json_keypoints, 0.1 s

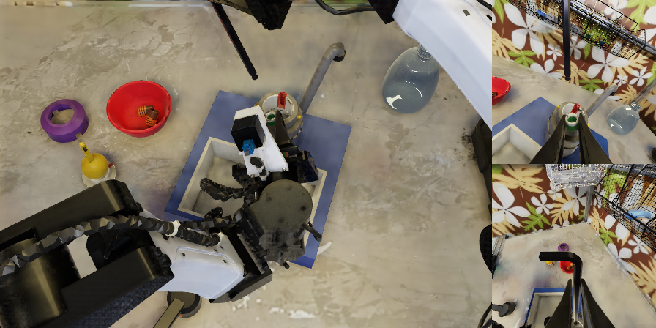R 444 34 309, 29 83 -48, 94 -33 0, 11. L 377 -38 136, 100 3 0, 3 -93 36, 18. Camera 4 0 696, 48 0 -88, 0 -100 0
{"right": {"points": [409.4, -65.7, 366.7, 429.5, 38.7, 309.0, 459.0, 28.4, 309.1]}, "left": {"points": [256.7, -42.1, 135.5, 377.2, -56.0, 142.5, 376.1, -20.9, 128.7]}}

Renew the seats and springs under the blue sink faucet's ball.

{"right": {"points": [406.7, -68.4, 370.1, 431.2, 34.7, 312.9, 450.2, 28.4, 313.1]}, "left": {"points": [260.0, -40.7, 139.2, 380.5, -51.2, 148.9, 379.1, -17.6, 135.3]}}
